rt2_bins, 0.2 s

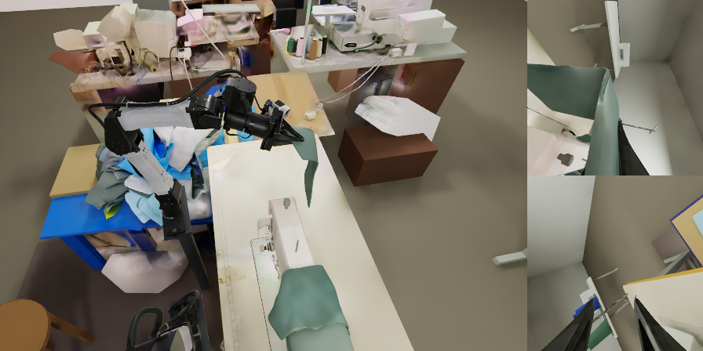R 126 -723 253, 54 -57 -62, -38 49 -78, 48. L 398 64 389, 86 -45 -26, 22 -13 97, 3. Camera 146 -442 875, 20 64 -75, 96 -29 0

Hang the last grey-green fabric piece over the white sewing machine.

0 129 114 115 128 128 128 117 138 86 140 124 118 129 255
